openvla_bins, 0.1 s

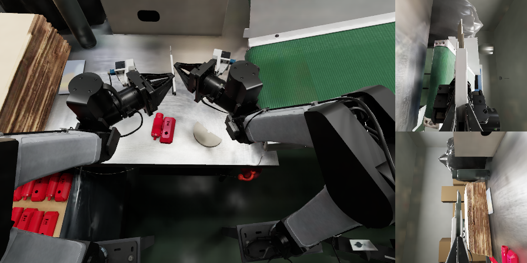R -48 -168 504, -79 -57 24, -5 45 89, 0. L -69 -129 482, 78 -54 32, 4 -46 -89, 13. Camera 577, 5 -43 -90

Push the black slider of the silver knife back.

128 128 128 128 128 128 0 128 128 128 128 128 128 0
